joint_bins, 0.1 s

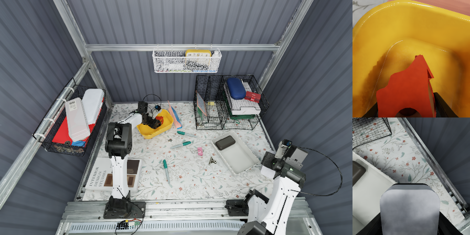R joints -41 40 41 -51 -7 -9, 179 -428 177, 56 -33 -76, -49 -87 1, 59. L joints -7 129 95 -25 21 29, 527 179 35, 42 -43 -80, -66 -75 6, 57. Camera -123 55 895, 63 -1 -78, -2 -100 0

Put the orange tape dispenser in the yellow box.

128 128 128 128 128 128 53 128 130 126 132 128 127 44
